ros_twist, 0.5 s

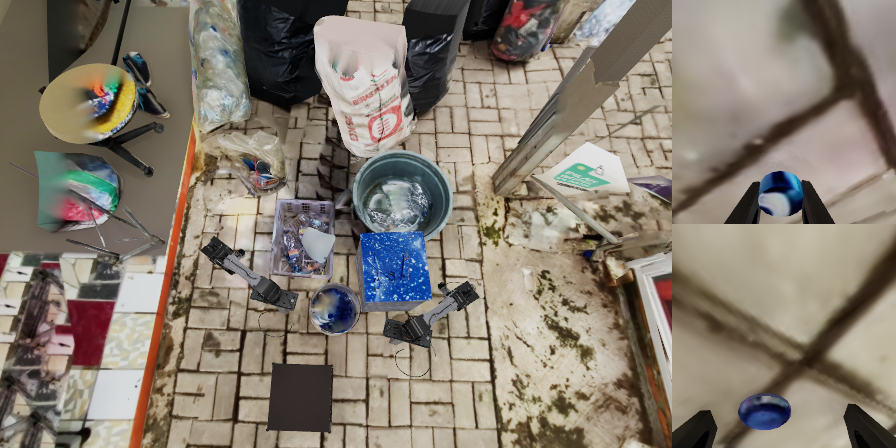R 284 -572 -445, 3 -2 -100, 74 -67 3, 91. L 130 653 -374, -4 -12 -99, -37 -92 12, 30. Camera -233 -45 1748, 35 9 -93, 26 -97 0

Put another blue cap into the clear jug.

right_twist: {linear: {x: 0.000, y: 0.000, z: 0.000}, angular: {x: 0.00, y: 0.00, z: 0.00}}
right_gripper: {position: 0.091}
left_twist: {linear: {x: 0.032, y: -0.114, z: 0.081}, angular: {x: -0.03, y: 0.11, z: -0.21}}
left_gripper: {position: 0.025}
